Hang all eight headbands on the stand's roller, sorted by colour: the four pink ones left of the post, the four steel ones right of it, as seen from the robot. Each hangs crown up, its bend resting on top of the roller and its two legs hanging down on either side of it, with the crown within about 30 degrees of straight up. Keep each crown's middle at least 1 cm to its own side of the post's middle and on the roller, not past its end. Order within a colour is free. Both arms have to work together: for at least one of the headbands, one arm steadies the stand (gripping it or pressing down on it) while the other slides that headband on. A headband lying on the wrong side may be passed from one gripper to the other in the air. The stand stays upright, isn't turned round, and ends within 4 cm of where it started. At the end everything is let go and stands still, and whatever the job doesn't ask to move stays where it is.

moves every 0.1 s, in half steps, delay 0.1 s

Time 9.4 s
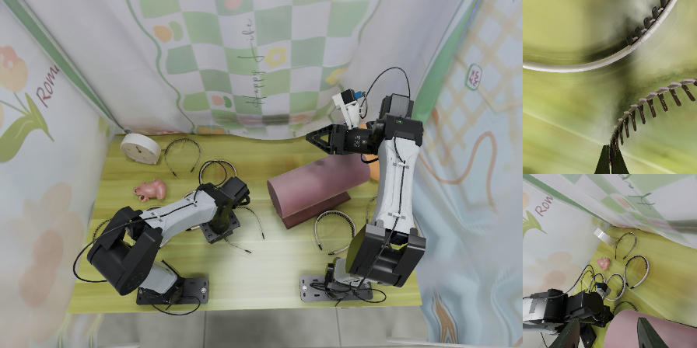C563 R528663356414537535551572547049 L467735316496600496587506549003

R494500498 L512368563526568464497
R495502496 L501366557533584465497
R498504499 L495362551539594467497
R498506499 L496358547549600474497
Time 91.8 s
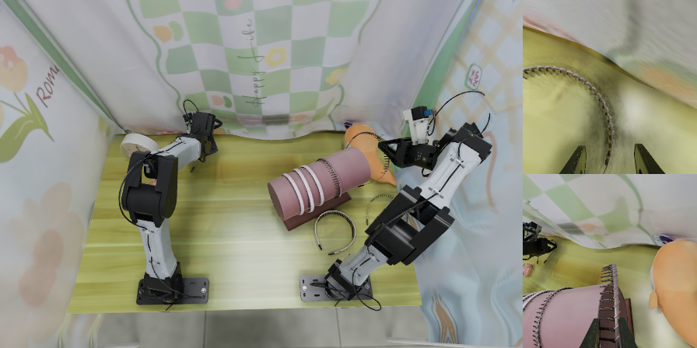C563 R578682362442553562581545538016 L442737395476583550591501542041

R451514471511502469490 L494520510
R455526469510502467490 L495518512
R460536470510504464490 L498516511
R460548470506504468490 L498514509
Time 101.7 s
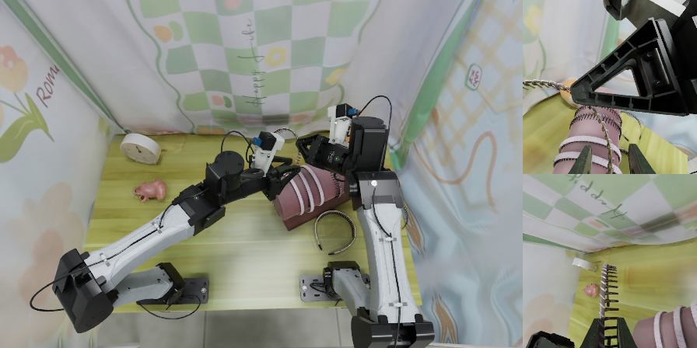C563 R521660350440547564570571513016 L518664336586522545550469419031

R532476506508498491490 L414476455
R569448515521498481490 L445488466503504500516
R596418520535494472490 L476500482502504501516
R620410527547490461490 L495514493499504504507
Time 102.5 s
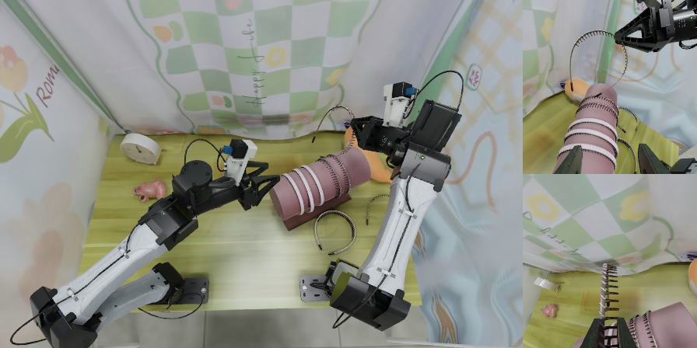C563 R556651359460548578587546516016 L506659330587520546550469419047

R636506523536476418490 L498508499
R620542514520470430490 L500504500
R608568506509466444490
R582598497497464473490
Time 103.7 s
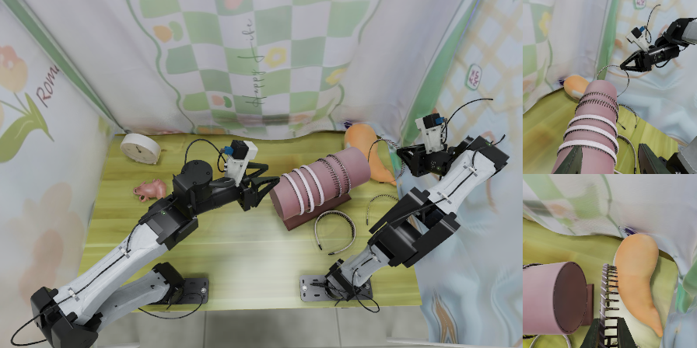C563 R592686359455560566589524539016 L506660329587521545549469419047

R499482504510496504490
R500484506509498502490
R503486505
R502490504
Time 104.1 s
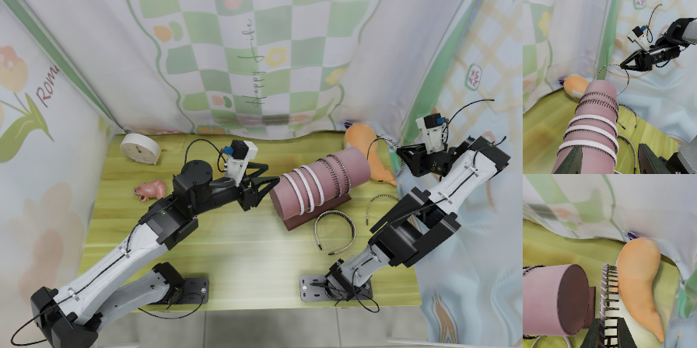C563 R591684359453557567588524541016 L506660329587521545549469419047

R502496501
hold
hold
hold
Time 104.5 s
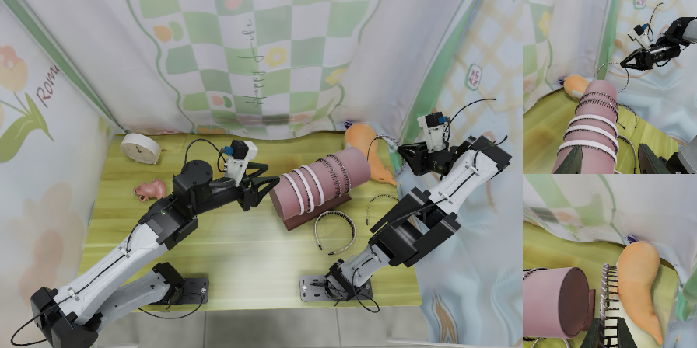C563 R591683359453556568588523542016 L506660329587521545549469419047

R493540515495500509490
R482578530490500518490
R471604530485502527490
R455612525480502533490
R447576510482502527490
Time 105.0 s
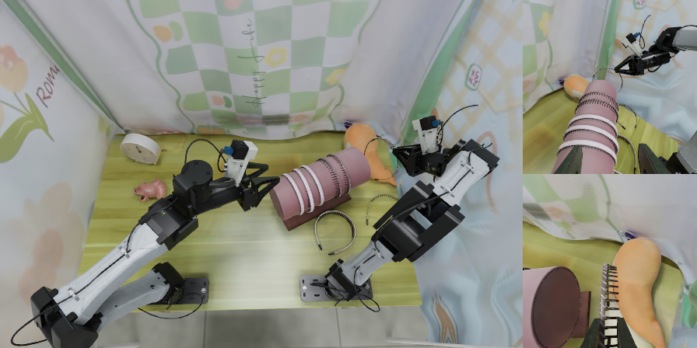C563 R591694364450555567587528541016 L506661329587521545549469419047

R440546496487502521490
R440512487491502513490
R440488480495502509490
R454448486
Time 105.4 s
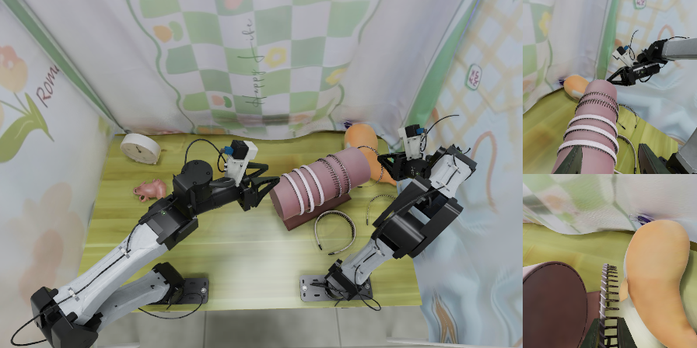C563 R584702364445555563583540538016 L506661329587521545549469419047

R465430491
R474418493
R483404498
R487412502505500494490
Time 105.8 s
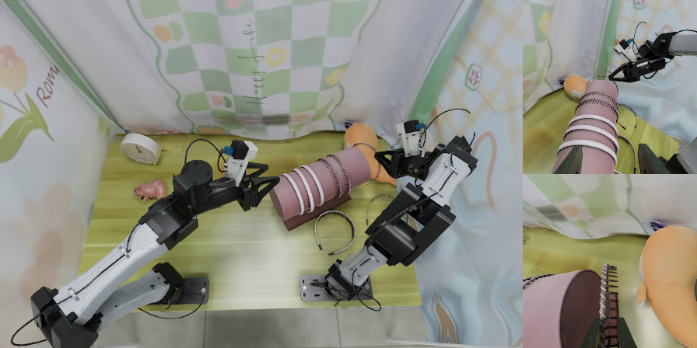C563 R580694362444554563583542537016 L506661329587521545549469419047

R487428502505500494490
R486454501
R486472498
R486480498
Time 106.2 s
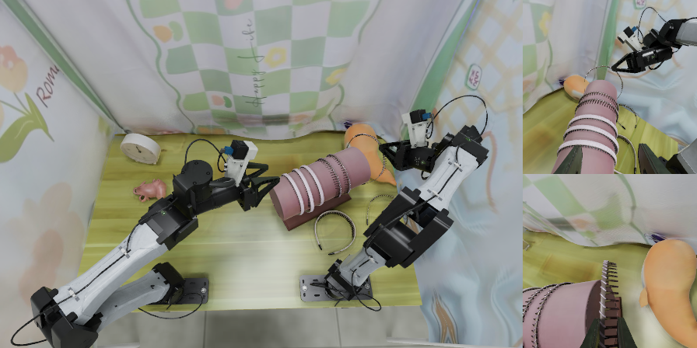C563 R580685362445554564583541537016 L506661329587521545549469419047

R486480498
R486480498
R486480498
R489482498
R493490499
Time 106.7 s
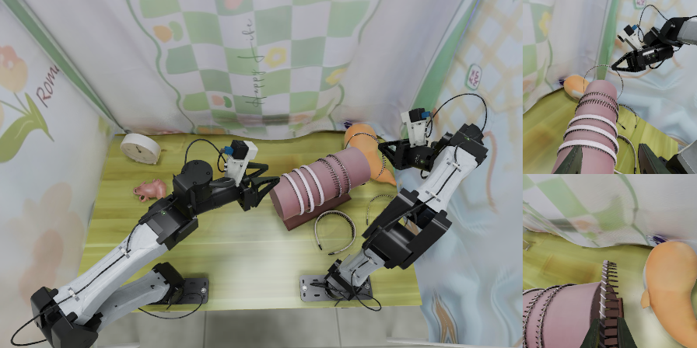C563 R579683362445554564584540538016 L506661329587521545549469419047

R497496500
hold
hold
hold
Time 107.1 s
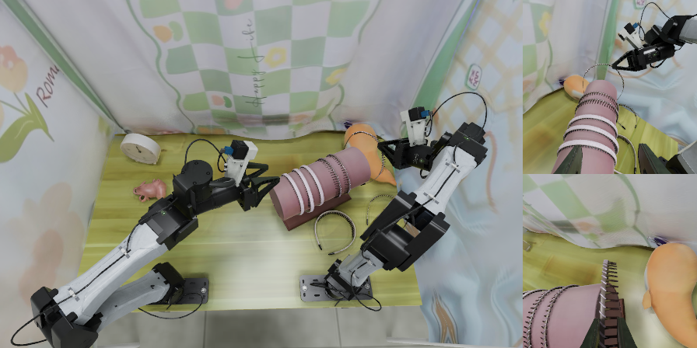C563 R578682362446554564584539538016 L506661329587521545549469419047

R482502493504500493490
R465500483507500485490
R450506473511500475490
R447516467511500472490
R449532467508502470490
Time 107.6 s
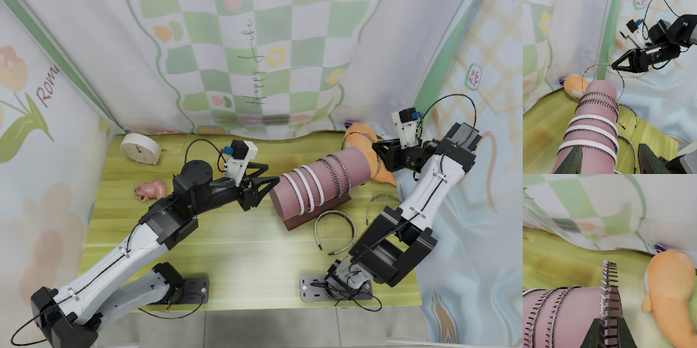C563 R572680360452555568587525542016 L506661329587521545549469419047

R454544468505504470490
R457556471502506476490
R460564470500506482490
R468564475494506492490
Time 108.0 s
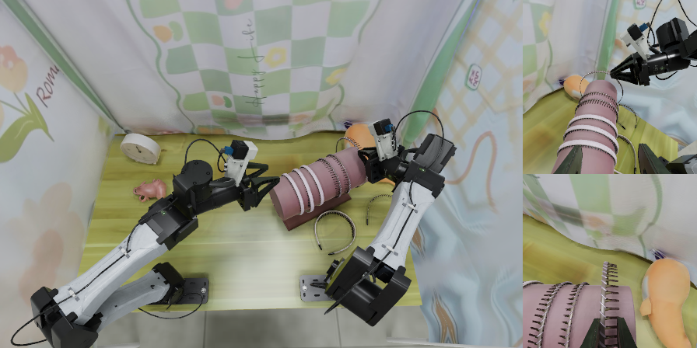C563 R563682355461555574590504544016 L506661329587521545549469419047

R477558480490506496490
R491544489490506499490
R500536494492506501490
R504530498494504500490
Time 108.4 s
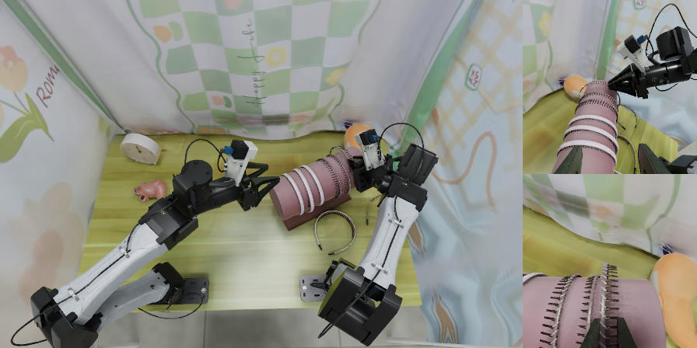C563 R558686352464557574590501543016 L506660329587521545549469419047

R504530498494504500490
R504528498494502500490
R505528497493502499490
R504522498494502500490
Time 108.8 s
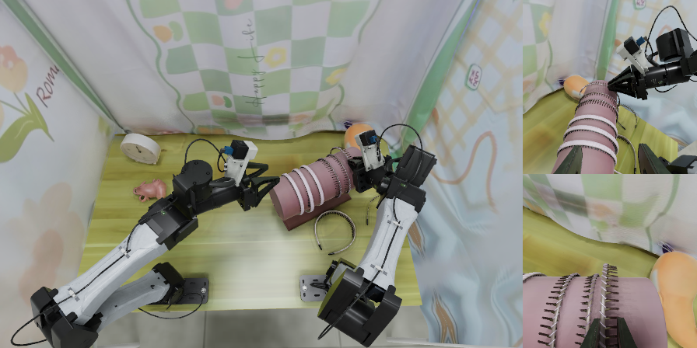C563 R558687352465557574591501542016 L506660329587521545549469419047

R504518498
R503512500
R502506501
R503504503
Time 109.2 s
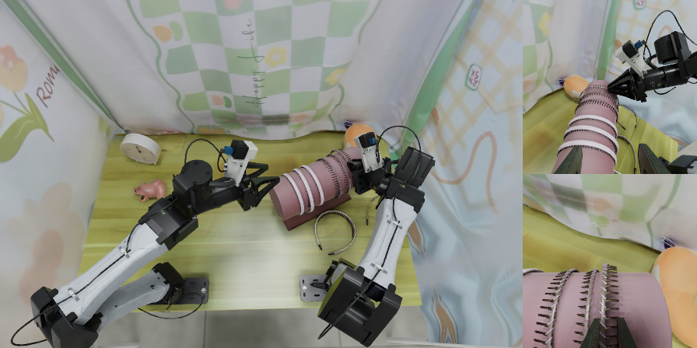C563 R558689352465558573591502542016 L506660329587521545549469419047

hold
hold
hold
hold
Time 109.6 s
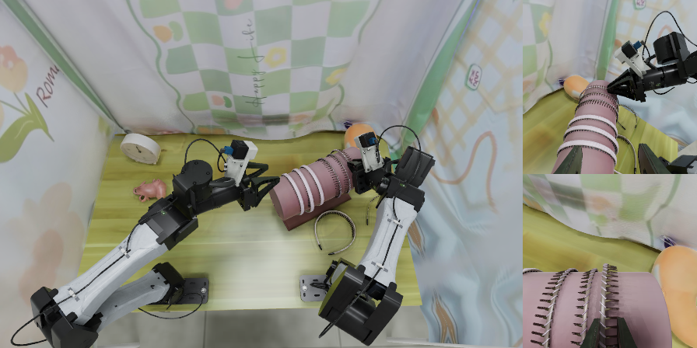C563 R559690352465559573591502542016 L506660329587521545549469419047

R503496497500500500514 L467502519470496504500
R502494494500500500511 L435502536441494504500
R510482485499502502509 L417482532421492493500
R515470473495504503500 L421466509416494478500
R532456475488518511515 L430464487415496464500
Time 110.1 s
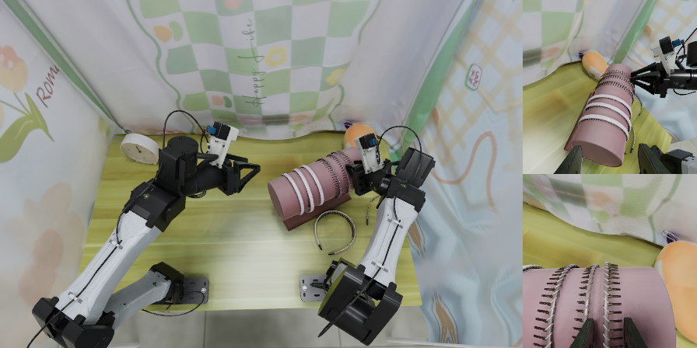C563 R559691350465561571591506540026 L492662337579541544561448440047

R543448484486528517515 L435466478414494455500
R554456489474544527508 L441478470417492447500
R562470490463558537500 L447482470419488441500
R566476488458570540500 L451480468424486435500
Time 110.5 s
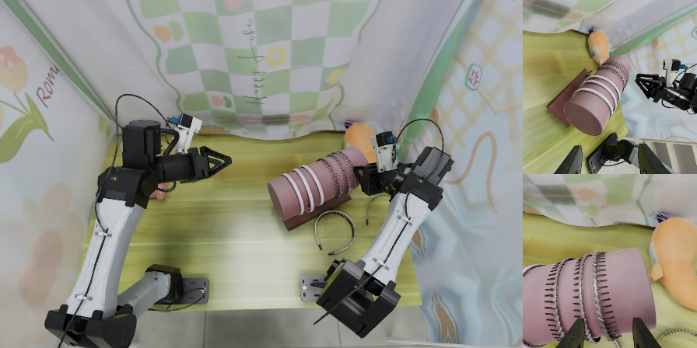C563 R565686346468567567595521524041 L477660336582545535554418480047

R567480484455576540500 L451472471430484429500
R566480478455580540500 L458466475439486429500
R568482477455582540500 L464466480448488432500
R567484471455586537500 L483474486468496451500
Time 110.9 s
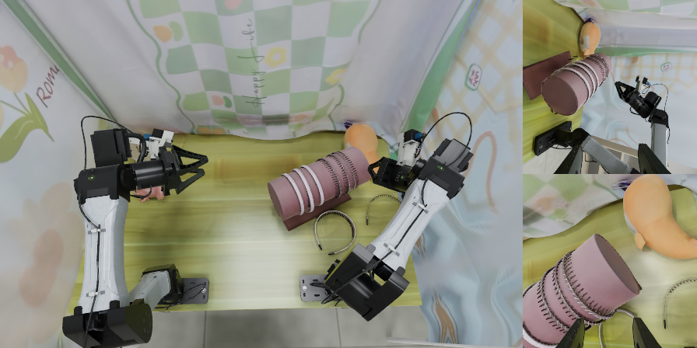C563 R574685344475577558589543482041 L466657334588532535526406520047

R566486470453586536500 L496482489483502467500
R565498477454588532500 L506490490493504478500
R568510485455590530500 L505496494495504485500
R568534498454594529500 L505500494495502488500
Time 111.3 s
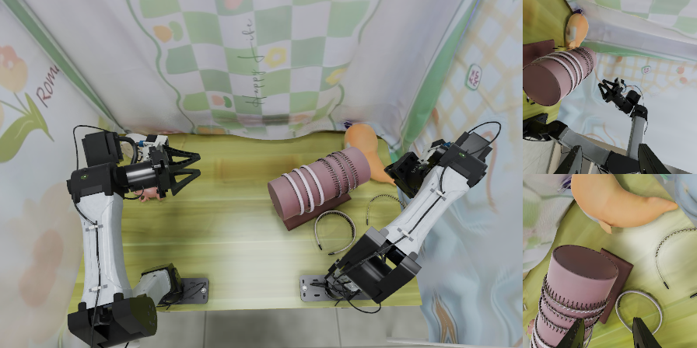C563 R584685340480587546563547438041 L464655333591523535513405528047

R570548508454596526500 L505502491494502489500
R569560515453598520500 L504504493495502490500
R571564519454600513500 L502500494500502494500
R565566522455600509500
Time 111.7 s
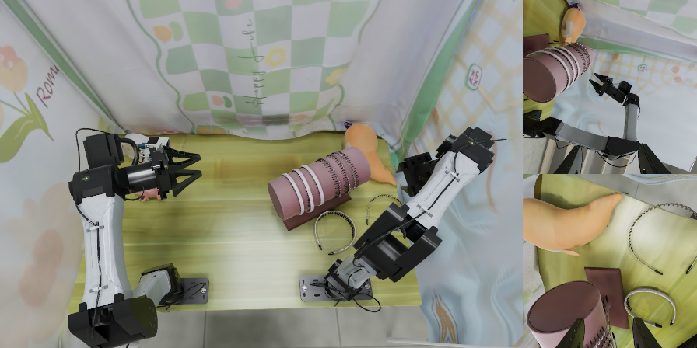C563 R594696341484594529520532408041 L465655332592519534509405531047

R564570521456602505500
R564572521457604497500
R561574518458604490500
R554560514466590487500
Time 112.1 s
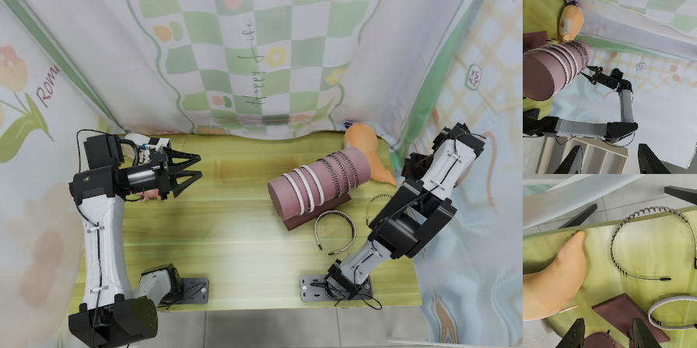C563 R602711345488599512473509404041 L465654332593518533508405531047

R545546509471576485500
R534518506483552486500
R527500505490532487500
R520490504496516489500
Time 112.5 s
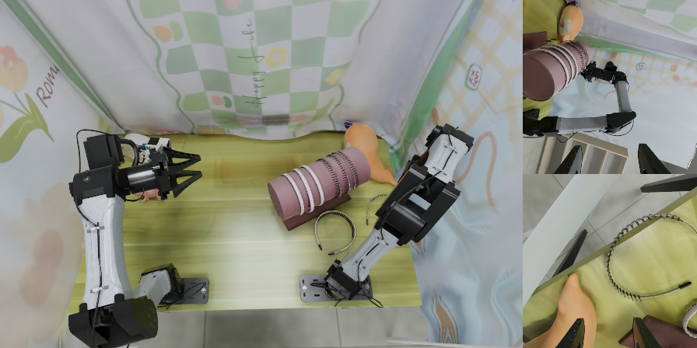C563 R606720346493600500443496418041 L465654332593518533508405531047

R519488506498508490500
R515490505499504492500
R513490506499502492500
R510492504
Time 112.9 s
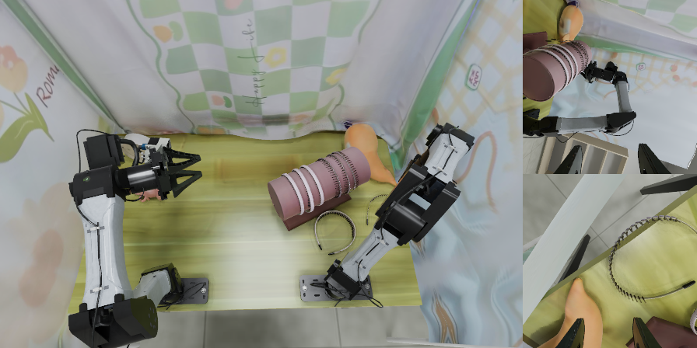C563 R607719346495600499439497421041 L465655332593518533508405531047

R507494504
R504498501
hold
hold
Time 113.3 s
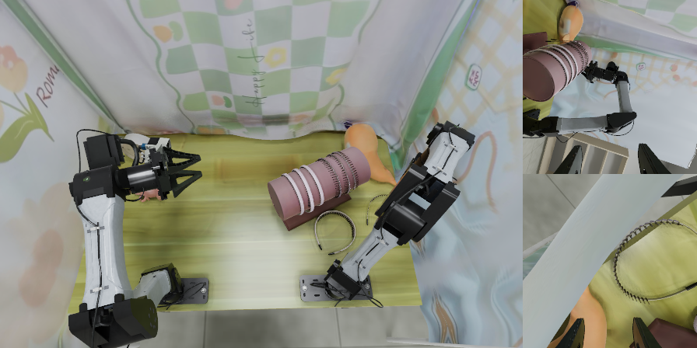C563 R608718346498600499439498421041 L465655332593518533508405530047

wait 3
R495542496503498500500
R492582491506496500500
R478602473502496504500
R473592467499496507500
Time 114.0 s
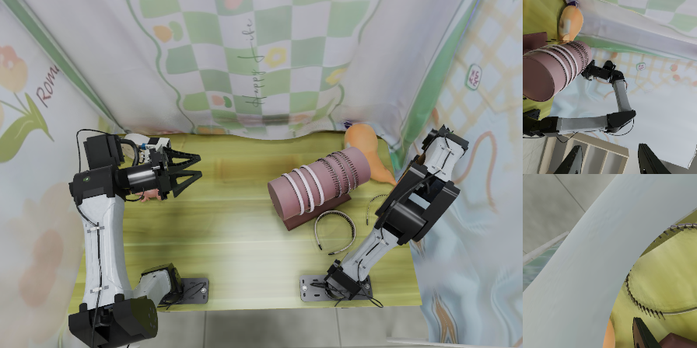C563 R609726348501600503439503421041 L465655332593518533508405530047

R480568477500496506500
R485554484499496507500
R486546485499496507500
R486544485496496507500
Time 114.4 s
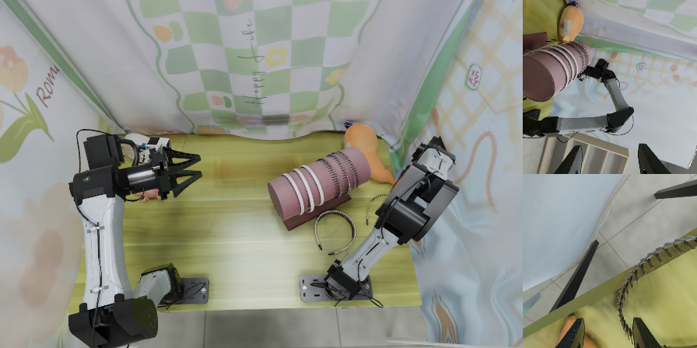C563 R608736347502600504440505421041 L465655332592518533508405530047

R483530486496496507500
R486522485496496507500
R486514485498498506500
R489514485499498507500
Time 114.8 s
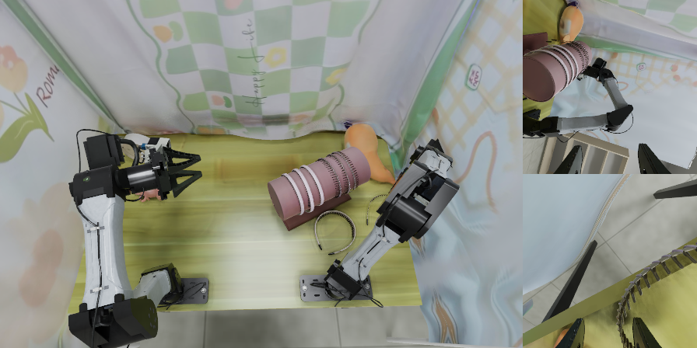C563 R608739346501600504440504420041 L465655332592518533508405530047

R489514485499498507500
R488514487499498507500
R488510490
R492506493
R498502496
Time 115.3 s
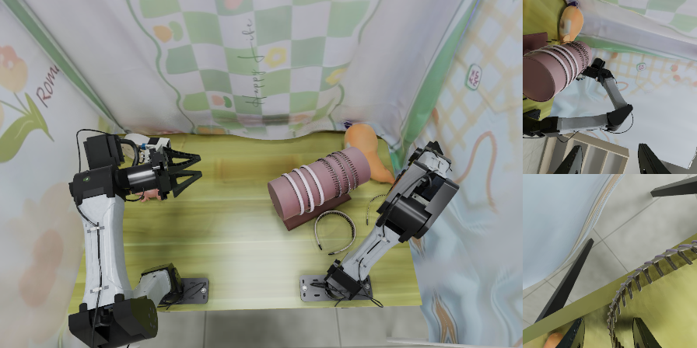C563 R606741345499600503441502419041 L465655332592518533508405530047

hold
hold
R501500498500500500460 L499498502503500500500
R501500498500500500460 L500496503506500500500
